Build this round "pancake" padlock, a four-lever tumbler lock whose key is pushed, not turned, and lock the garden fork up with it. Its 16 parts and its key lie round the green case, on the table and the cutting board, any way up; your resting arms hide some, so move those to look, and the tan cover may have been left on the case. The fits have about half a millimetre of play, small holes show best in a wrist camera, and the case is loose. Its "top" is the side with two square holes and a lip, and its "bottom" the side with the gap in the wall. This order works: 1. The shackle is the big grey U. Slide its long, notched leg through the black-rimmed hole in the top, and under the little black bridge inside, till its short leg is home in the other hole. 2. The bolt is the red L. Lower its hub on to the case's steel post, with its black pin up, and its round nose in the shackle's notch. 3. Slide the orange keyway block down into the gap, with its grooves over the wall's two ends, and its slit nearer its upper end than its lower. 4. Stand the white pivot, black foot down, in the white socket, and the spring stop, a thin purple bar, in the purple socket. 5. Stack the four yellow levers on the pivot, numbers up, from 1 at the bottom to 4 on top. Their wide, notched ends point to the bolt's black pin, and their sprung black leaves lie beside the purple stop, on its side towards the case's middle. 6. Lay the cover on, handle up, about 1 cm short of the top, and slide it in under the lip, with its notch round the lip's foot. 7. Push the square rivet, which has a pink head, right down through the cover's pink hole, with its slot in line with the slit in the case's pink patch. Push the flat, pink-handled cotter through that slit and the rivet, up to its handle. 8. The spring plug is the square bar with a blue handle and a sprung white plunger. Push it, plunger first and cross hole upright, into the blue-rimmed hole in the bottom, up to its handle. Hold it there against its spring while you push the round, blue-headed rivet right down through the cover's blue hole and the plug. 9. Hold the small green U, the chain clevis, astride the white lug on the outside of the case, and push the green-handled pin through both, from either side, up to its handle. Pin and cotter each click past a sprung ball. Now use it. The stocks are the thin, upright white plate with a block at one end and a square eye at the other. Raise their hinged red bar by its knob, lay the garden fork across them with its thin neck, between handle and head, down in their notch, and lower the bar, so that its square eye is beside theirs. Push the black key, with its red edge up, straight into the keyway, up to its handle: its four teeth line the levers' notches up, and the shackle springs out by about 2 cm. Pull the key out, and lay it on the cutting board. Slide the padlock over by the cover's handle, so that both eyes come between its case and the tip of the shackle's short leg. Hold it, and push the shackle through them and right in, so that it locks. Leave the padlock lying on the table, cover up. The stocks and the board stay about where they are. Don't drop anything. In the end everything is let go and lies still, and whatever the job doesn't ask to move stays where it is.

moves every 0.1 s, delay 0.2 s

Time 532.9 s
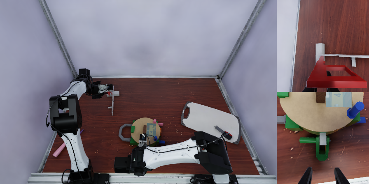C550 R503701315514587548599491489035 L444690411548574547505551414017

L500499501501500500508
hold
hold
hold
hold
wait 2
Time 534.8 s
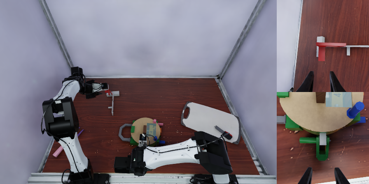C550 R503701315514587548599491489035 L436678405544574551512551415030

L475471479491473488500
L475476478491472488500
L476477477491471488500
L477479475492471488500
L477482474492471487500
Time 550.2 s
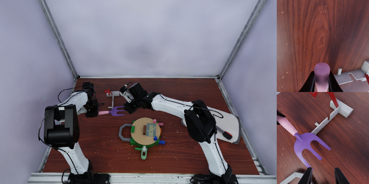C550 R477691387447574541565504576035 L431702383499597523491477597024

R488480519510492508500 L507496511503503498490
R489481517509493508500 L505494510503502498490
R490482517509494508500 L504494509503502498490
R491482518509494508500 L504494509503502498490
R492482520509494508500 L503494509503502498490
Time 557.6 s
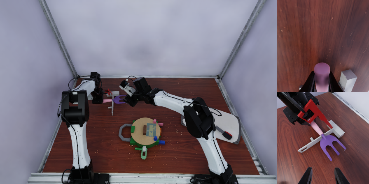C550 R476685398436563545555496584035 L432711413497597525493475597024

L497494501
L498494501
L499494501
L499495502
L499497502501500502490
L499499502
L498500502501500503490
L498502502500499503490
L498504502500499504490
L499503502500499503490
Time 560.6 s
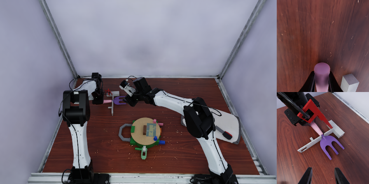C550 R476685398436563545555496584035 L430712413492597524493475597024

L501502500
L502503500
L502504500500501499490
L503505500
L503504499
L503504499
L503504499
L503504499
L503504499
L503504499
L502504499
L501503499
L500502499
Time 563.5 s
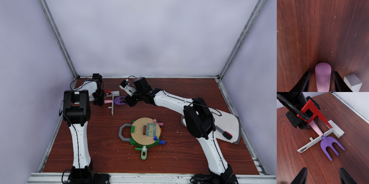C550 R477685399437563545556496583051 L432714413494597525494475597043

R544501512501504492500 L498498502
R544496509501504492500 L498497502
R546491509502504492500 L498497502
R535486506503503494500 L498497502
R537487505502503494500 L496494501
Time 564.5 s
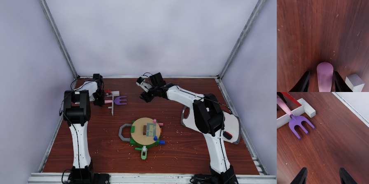C550 R507691411453572551564487576051 L432714412494597523494477597043

R547493499500503492500 L492467496
R537491498500502494500 L492467499503500500500
R540492498500502493500 L494456500506501499500
R541494494499502493500 L496448501508501498500
R547496493499503491500 L498442500509501497500
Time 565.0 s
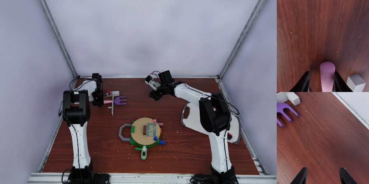C550 R521691413461575553566483573051 L430712411493598521494479598043

R538494493499502493500 L500450501508501497500
R539493493499502493500 L503450501510503495500
R540494490499502493500 L507449500511504493500
R546496488498502492500 L509444499512504491500
R538495489498502493500 L507453498510503492500
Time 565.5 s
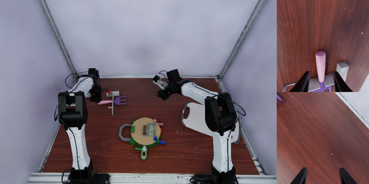C550 R534693413468579552567480571051 L431699411496596528494472596043

R538494489498502493500 L510455497511504491500
R539496486497502493500 L512457496511506490500
R546497483496502492500 L515454495512507488500
R537496485497501493500 L512460497511506491500
R538496483497501493500 L513464497511506490500
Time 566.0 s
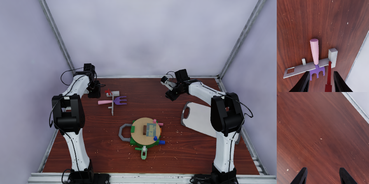C550 R549694412476583551569478569051 L434685410506593537494463593043

R538497480497501493500 L514469497511507489500
R543499477495502492500 L516469497512508487500
R534496481496501494500 L512470499511507490500
R536496480496501494500 L513477501511507490500
R536498476495501494500 L514486502510507490500
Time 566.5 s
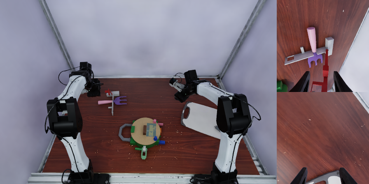C550 R564695409485586548570475567051 L437679408518589542494458591043

R542500471494501493500 L515494501509507489500
R533498476495501494500 L511490502509506491500
R533498474495501494500 L510488507509505494500
R532499472494501494500 L509488511509504496500
R538500466492501494500 L509492512509503497500
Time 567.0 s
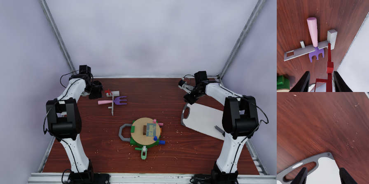C550 R578696404491589545571474565051 L441682408528586543494457590043

R531499472494501495500 L508494509507503497500
R531499470493501495500 L507495506505502497500
R529500466493500495500 L506493505504502497500
R534501461491500494500 L506493504504502497500
R527500467493500495500 L506494503504502497500
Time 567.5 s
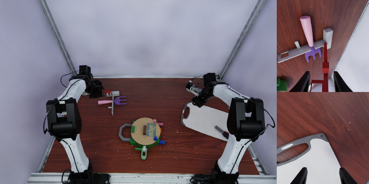C550 R590698397497592539572475565051 L441682410528584547494453588043

R527500466492500496500 L506494503504502497500
R526501462491500496500 L505494502503502498500
R530502456490500496500 L504493501
R523500462492500497500 L503494501
R521500461491500497500 L502495500
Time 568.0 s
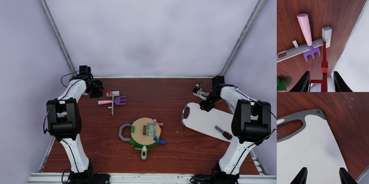C550 R602700388502595532573476564051 L442682410531582548494451587043

R520501458490499498500 L501495500
R524503452489500498500 L500496500
R519502458490500498500 L499496499
R517502457490500498500 L499496499
R515502454489499499500 L499496499
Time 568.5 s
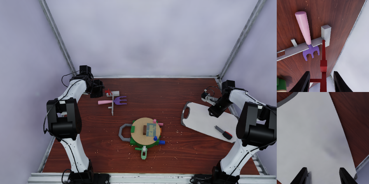C550 R613701377506597525575479563051 L443681411532582548495451587043

R517503448488499500500 L500497499
R514501456490500500500
R510502456490499500500
R506502456490498501500
R505503454489498502500
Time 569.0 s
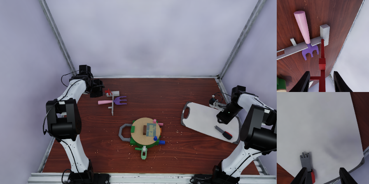C550 R621702366508598517576483563051 L443680411532581549495450586043

R506502457489499502500
R502501463491499501500
R498501466492498502500
R496500468492498502500
R496500471492499502500
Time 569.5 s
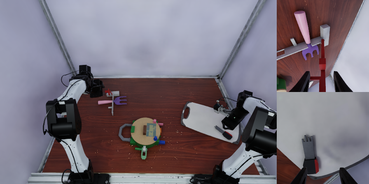C550 R624704357507599511576488564051 L443680410532581549495450586043

R496500472493499502500
R495501472493499503500
R495500472493499503500
R495500473493499503500
R493499476493499502500
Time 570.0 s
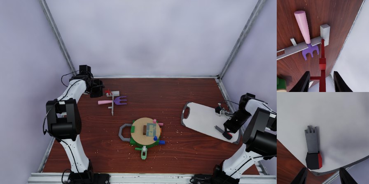C550 R626705353507599508577490564051 L443680410532581549495450586043

R492499478494499502500
R491498480494498502500
R491498480495498502500
R491498481495499502500
R491498481495499502500
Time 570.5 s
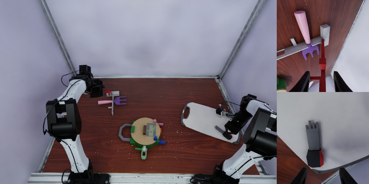C550 R626705351507600506576491564051 L443680410532581549495450586043

R493498485496499502500
R496499489497499502500
R498501494
R499501497
hold
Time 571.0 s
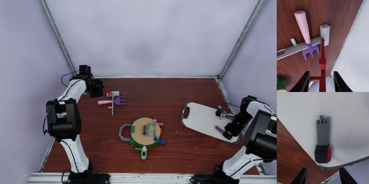C550 R624704347505600502576495565051 L443680410532581549495450586043

hold
hold
hold
L502505504500500500490
L504509507500500500490
L504510508500500501494
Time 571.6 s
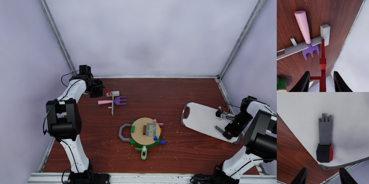C550 R624704347504600502576495565051 L443680410532581549495450587039

L503513510
L502516511
L501519512
L500518510
L500517510
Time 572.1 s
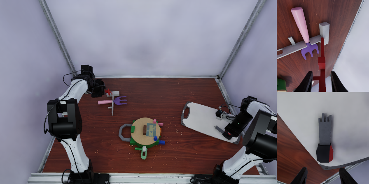C550 R624704347504600502576495565051 L445681412532581549497449586034

L500516510
L501518511
L502518510
L501516509
L499512507
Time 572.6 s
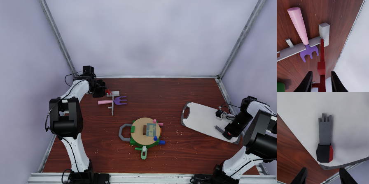C550 R624704347504600502576495565051 L446684413532581549498449586034

L498511507
L498511506498498499500
L498511506498498499500
L498509505
L498503505
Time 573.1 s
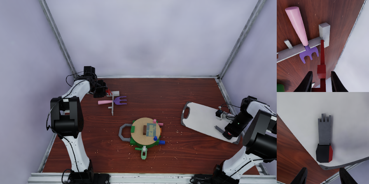C550 R624704347505600502576495565051 L447686414532582548497451587034

L499496505
L499495504
L499496503
L499498501
hold
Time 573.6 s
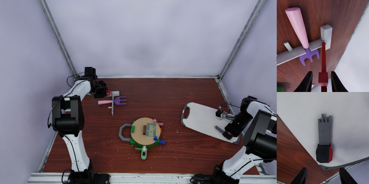C550 R624704347504600502576495565051 L446687415532582548496451587034

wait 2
L500500499500500500495
L501500499500500500495
L501500499500500500495
L500500500500500500495
L499500499500500500495
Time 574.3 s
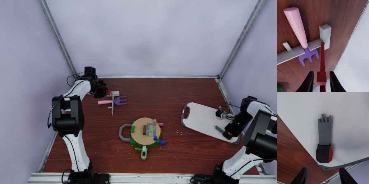C550 R624704347504600502576495565051 L446687415532582548496450587029

L500500499500500500495
L500500499500500500495
L500500499500500500495
L500500500500500500495
L500500499500500500495
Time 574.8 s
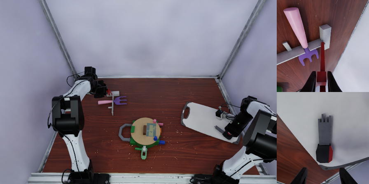C550 R624704347504600502576495565051 L446687415532582548496450587020

L500500499500500500495
L500500500500500500495
L500500499500500500495
L500500499500500500495
L500500499500500500495
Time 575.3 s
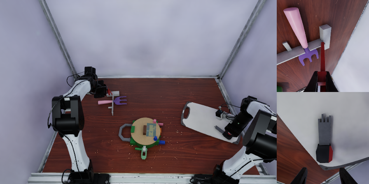C550 R624704347504600502576495565051 L446687415532582548496450587014

L501500499500500500495
L500500499500500500508
L500500500
hold
hold
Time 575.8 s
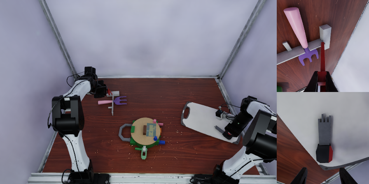C550 R624704347504600502576495565051 L446687415532582548496450587014

L500502497504500500500
L500503495507500501500
L501505493511500501500
L501506492512500501500
L500506492513499501500
L500506492514499502500
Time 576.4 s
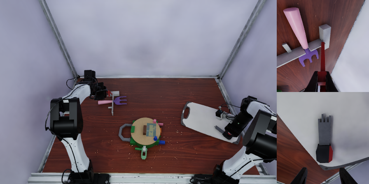C550 R624704347504600502576495565051 L447688413531576556496442581014

L500507493514499502500
L500507493514499502500
L500507494513499502500
L499507494513499502500
L499508494512500502500
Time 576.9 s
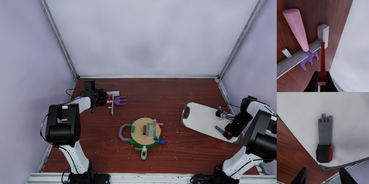C550 R624704347504600502576495565051 L447691409530564570497427568014

L499508494512500501500
L500509494510499501500
L500510494509499501500
L500511495506499501500
L500513495504500501500
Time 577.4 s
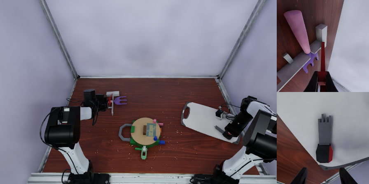C550 R624704347504600502576495565051 L447694405530552580497417555014

L500515496
L500517496501500500500
L501520496500500500500
L501522495500500500500
L501525495
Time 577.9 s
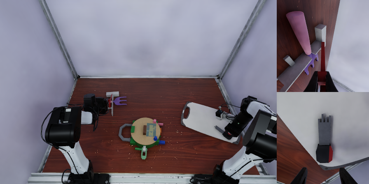C550 R624704347504600502576495565051 L447695404529546584498413549014

L501528494498500500500
L501530494497500500500
L501532493496500500500
L500530492494499500500
L501532492493499500500
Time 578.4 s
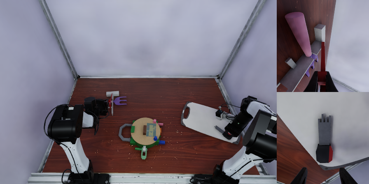C550 R624704347504600502576495565051 L447697404529539587498409542014

L501534491492499500500
L500534491492499500500
L500535491491499500500
L500537490491499500500
L500537490490499500500
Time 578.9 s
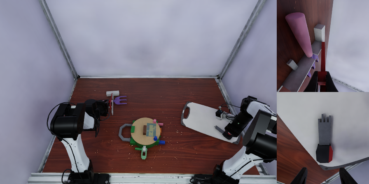C550 R624704347504600502576495565051 L447698404529535589499407537014

L500536490489499500500
L500535489488499500500
L500535489487499499500
L500535489487499499500
L500535489487499499500
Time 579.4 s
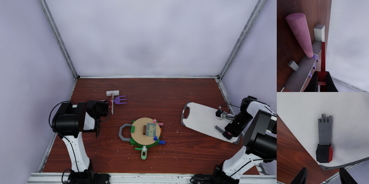C550 R624704347504600502576495565051 L447699404529533590499406535014

L500534489487499500500
L500533489487499500500
L500531489487499500500
L500529489488500499500
L500528489488500499500
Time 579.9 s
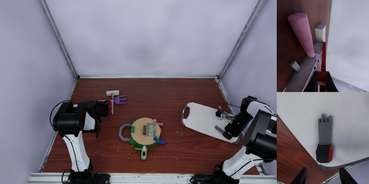C550 R624704347504600502576495565051 L447700404529533590499406534015

L500526490489500499508
L500525490489500499500
L500524490489500499500
L500519491491500500508
L500515492492500500500
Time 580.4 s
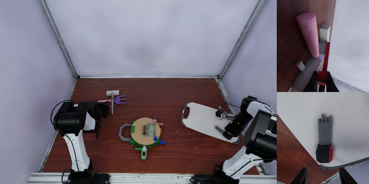C550 R624704347504600502576495565051 L447703404529536589499407538017

L500513493493500500500
L500507496496500500508
L500504497
L500502498
hold
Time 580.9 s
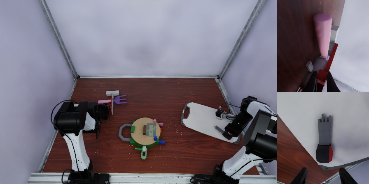C550 R624704347504600502576495565051 L447707402529542586498411545019

hold
hold
L500498500
L500498500
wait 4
R500508502 L500498500501500500514
R500516503 L500498500501500500513
R500522504 L500496501502500500507
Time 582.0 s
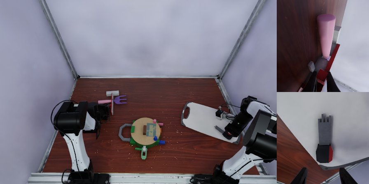C550 R624705347505600502576495565051 L447708402529543585498411546024

R500523504 L500493503504500500500
R501520505 L498491499504500500500
R502518506 L496489494504500500500
R501512505 L495486489503500500500
R501507505 L495484487503501501500
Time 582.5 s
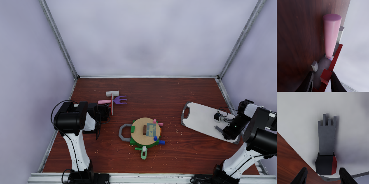C550 R624713346504600501576497565051 L447709400529544585498412547032

R501502505 L495483490504501501500
R500501504 L495482494505501501500
R499501502 L495480498506501501500
R499501502 L495480499506501501500
R499501501 L496479499507501501500
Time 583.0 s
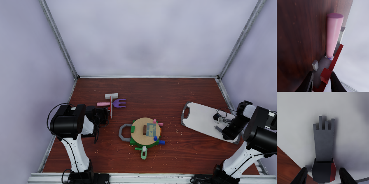C550 R625714347505600502576495565051 L446708394528547584497413550032

L496477500508502502500
L496476501508502502500
L496477504509502502500
L497478507509501502500
L498478509509501502500
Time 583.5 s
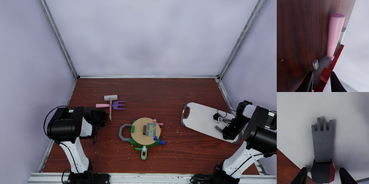C550 R625714348505600502576495565051 L444708390528549582497415552032

L498478509509501502500
L498478509509502502500
L498478510510502502500
L498478510510501502500
L499479510509501501500
L499479510509501501500
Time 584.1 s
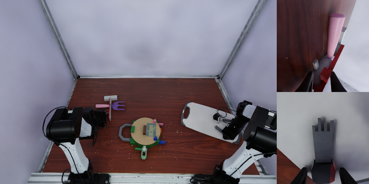C550 R625715348505600502576495565051 L444708390529549582498415552032

L499480511509501501500
L501481510509501501500
L502483510508501500500
L501485509507501500500
L501489507505501500500
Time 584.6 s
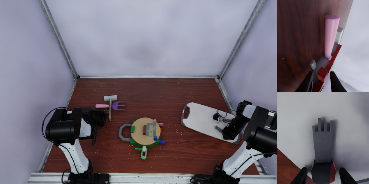C550 R625715348505600502576495565051 L444706390528547584498413549032

L501492505503500500500
L501493505
L500493505
L500494504
L500496503
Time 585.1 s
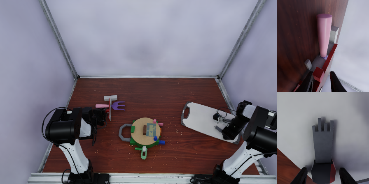C550 R625715348504600502576495565051 L444704391529545585498412547032

L500498501
hold
hold
hold
hold
